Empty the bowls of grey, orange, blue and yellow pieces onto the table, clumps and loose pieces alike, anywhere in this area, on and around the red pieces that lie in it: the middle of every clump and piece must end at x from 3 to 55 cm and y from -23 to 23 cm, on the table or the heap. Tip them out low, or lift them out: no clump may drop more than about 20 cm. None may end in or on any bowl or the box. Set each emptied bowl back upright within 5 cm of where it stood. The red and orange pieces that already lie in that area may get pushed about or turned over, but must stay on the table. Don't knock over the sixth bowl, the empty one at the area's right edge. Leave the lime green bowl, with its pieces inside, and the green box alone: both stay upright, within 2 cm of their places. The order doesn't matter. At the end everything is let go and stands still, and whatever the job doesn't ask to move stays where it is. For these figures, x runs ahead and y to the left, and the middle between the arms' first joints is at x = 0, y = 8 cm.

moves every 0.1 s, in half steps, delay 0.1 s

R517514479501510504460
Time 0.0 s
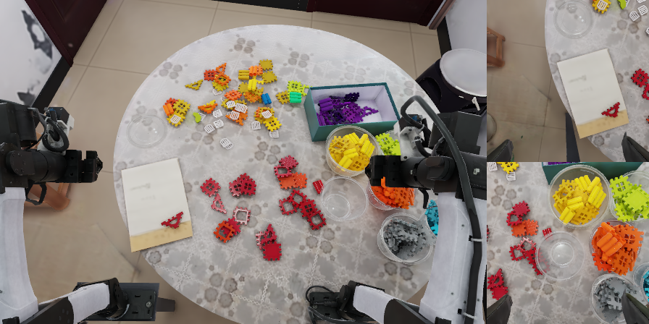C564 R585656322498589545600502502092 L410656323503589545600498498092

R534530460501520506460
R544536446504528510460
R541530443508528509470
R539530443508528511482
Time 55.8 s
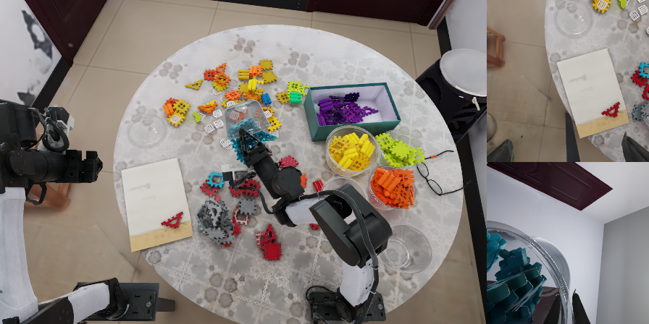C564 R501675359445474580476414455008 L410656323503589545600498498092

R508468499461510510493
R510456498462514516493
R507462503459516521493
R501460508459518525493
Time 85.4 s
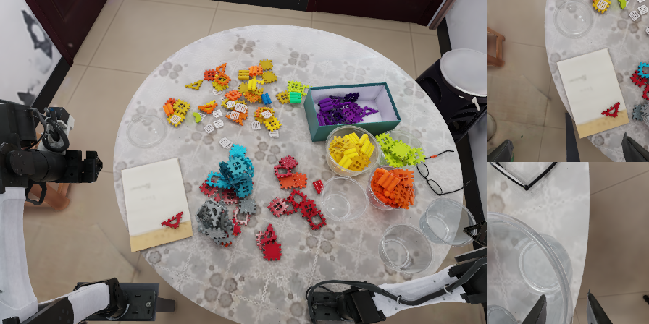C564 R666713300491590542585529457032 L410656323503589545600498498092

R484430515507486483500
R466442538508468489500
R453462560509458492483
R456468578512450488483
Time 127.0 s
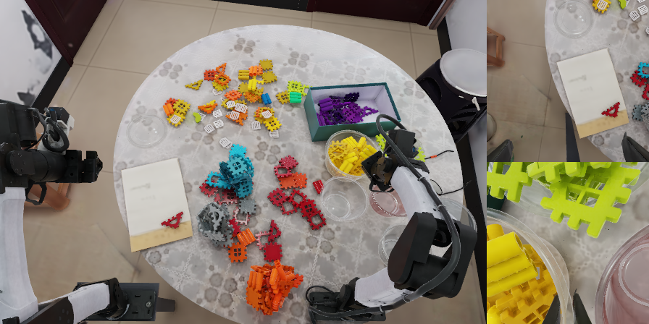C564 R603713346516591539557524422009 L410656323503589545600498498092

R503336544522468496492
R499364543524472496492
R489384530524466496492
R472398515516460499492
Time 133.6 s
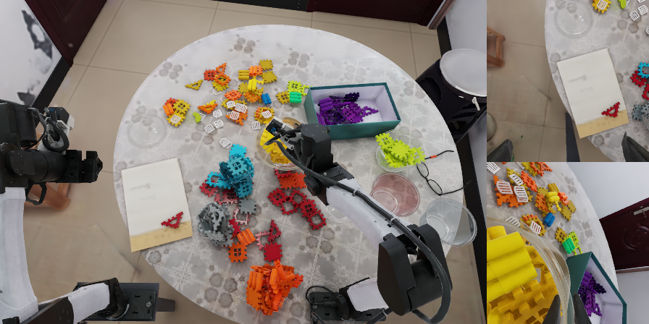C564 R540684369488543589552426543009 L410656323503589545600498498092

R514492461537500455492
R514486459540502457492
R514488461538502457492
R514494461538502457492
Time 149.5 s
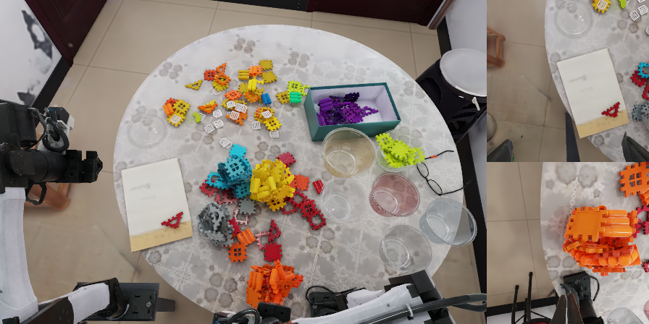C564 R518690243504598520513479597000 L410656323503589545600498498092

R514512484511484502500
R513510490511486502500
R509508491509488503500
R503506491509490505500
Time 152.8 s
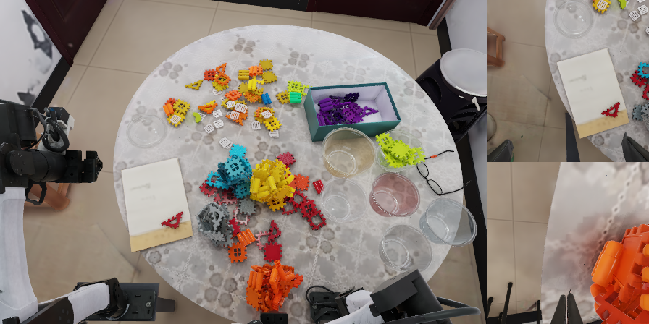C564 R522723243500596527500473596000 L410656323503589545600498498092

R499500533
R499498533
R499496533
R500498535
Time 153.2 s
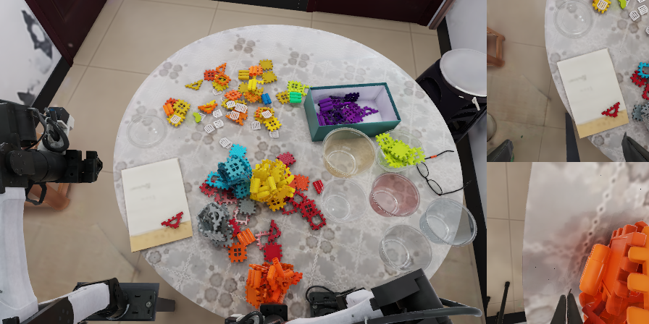C564 R522724247501596527500473596000 L410656323503589545600498498092

R500498536
R500498535502494498500
R500498526502494498500
R500498522
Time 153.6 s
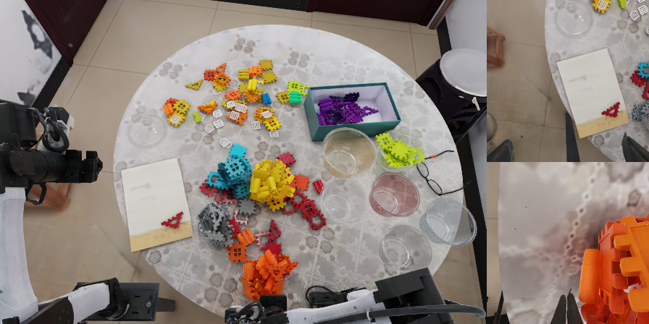C564 R522724252501596527499473596000 L410656323503589545600498498092

R500498522
R500496526
R500496526
R500498526
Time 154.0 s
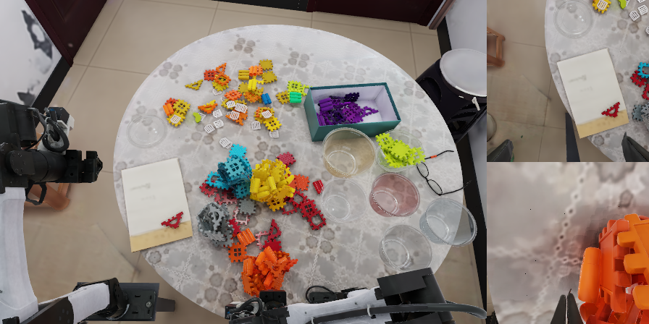C564 R522724254501596527499473596000 L410656323503589545600498498092

R501498518
R502498514
R500498510
R499498508
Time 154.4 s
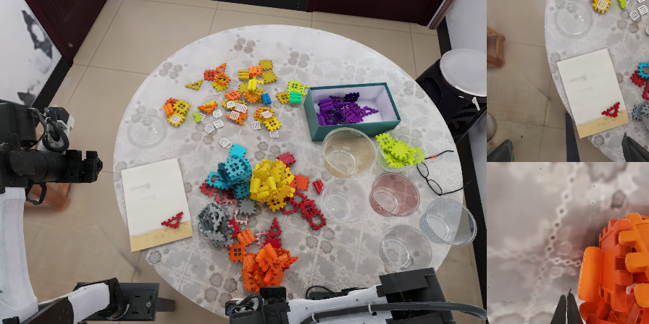C564 R522724256501596527498473596000 L410656323503589545600498498092

R499498508
R499498508
R501498506
R499498504
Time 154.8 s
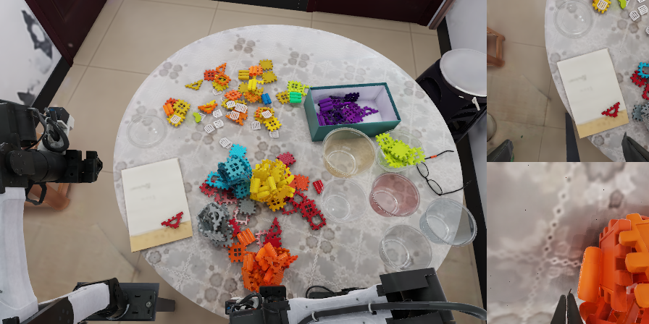C564 R522724257501596527497473596000 L410656323503589545600498498092

hold
hold
hold
hold
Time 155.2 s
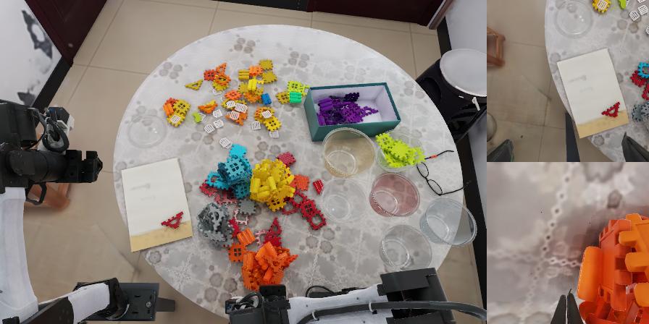C564 R522724257501596527497473596000 L410656323503589545600498498092

R500498490
R501496480
R500490464
R500486449
R494464438
R485446432497506505500
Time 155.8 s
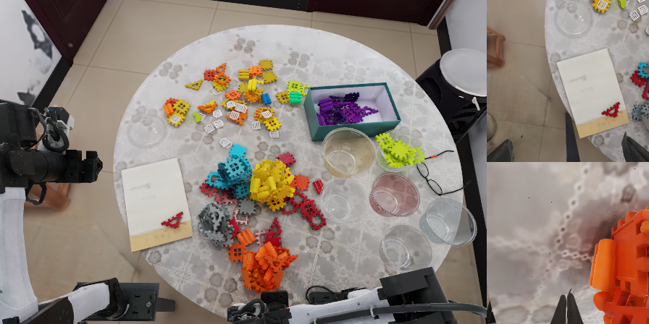C564 R524723253502596529494472596000 L410656323503589545600498498092

R479420432495508507500
R481402434495510507500
R482386440493510507500
R483380444491508509500
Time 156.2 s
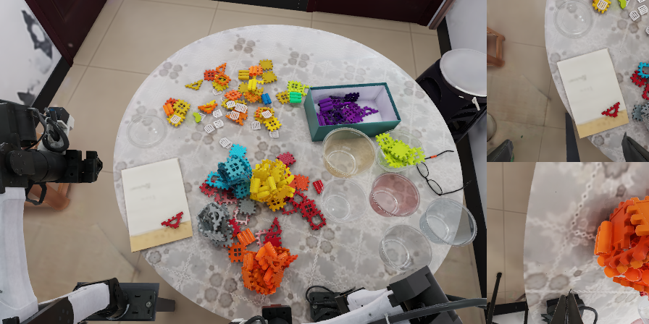C564 R523709245504595531493470595000 L410656323503589545600498498092

R485420456491508509500
R488460465491506508500
R498488478492506501500
R499492480494504501500
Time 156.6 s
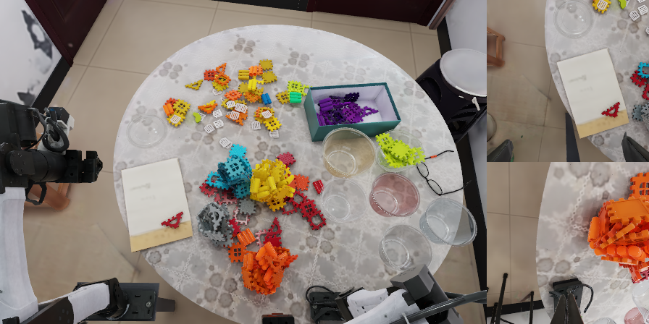C564 R521698242501595530496470595000 L410656323503589545600498498092

R497492480494504501500
R497492480494502501500
R497494484494502501500
R500500490
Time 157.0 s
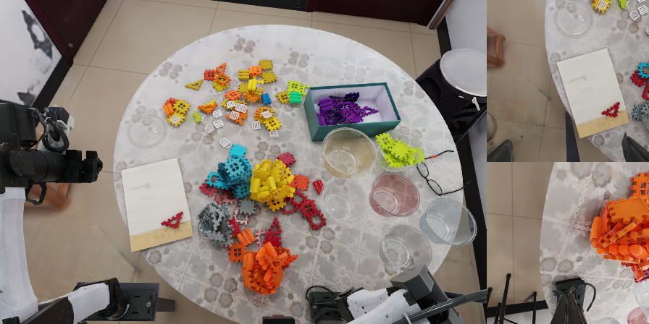C564 R521697240500596528498472596000 L410656323503589545600498498092

R501502494
hold
hold
hold
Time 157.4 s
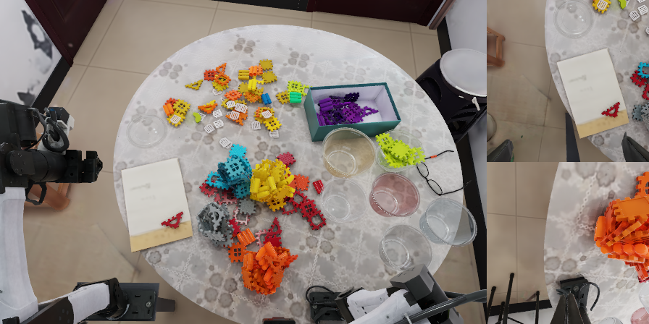C564 R521697239500596527498473596000 L410656323503589545600498498092

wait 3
R500500500500500500540
R500500500500500500540
R500500500500500500540
R500500500500500500540
R500500500500500500540
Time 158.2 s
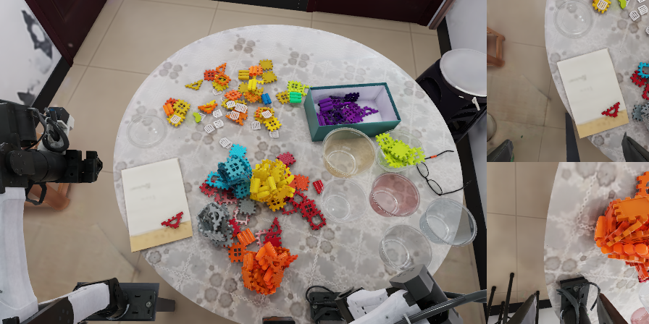C564 R521697239501596527498473596059 L410656323503589545600498498092

R500500500500500500523
R500500500500500500508
hold
R500500500
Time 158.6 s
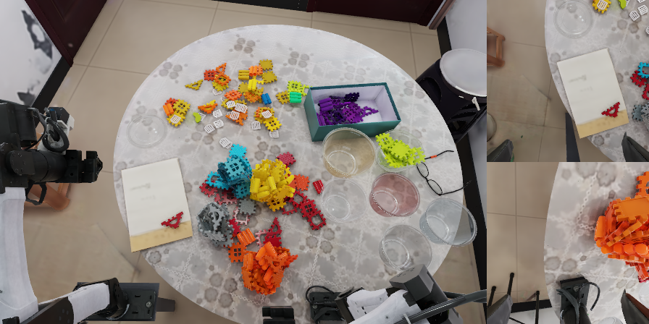C564 R521697239501596527498473596092 L410656323503589545600498498092

R498500500
R500500500
hold
hold
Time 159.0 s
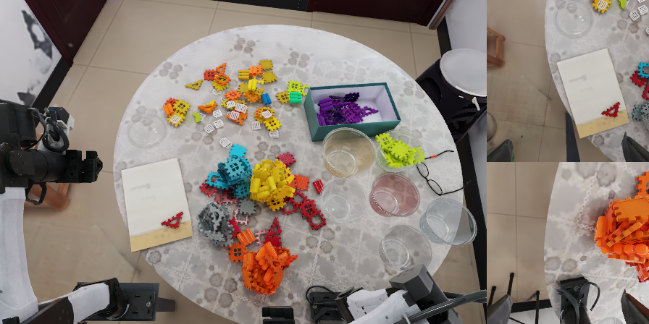C564 R521697239501596527498473596092 L410656323503589545600498498092

hold
hold
hold
hold
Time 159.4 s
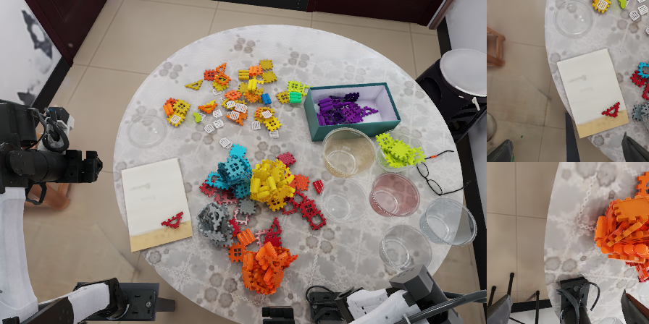C564 R521697239501596527498473596092 L410656323503589545600498498092

hold
hold
hold
hold
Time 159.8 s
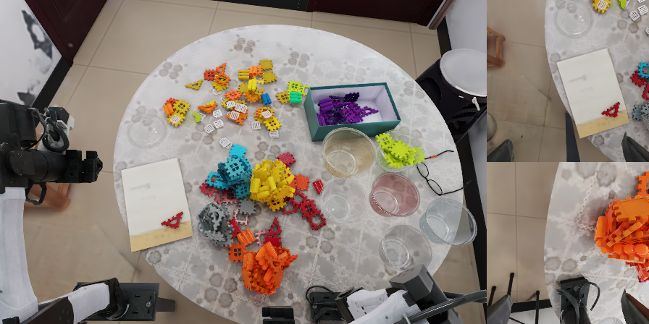C564 R521697239501596527498473596092 L410656323503589545600498498092

done
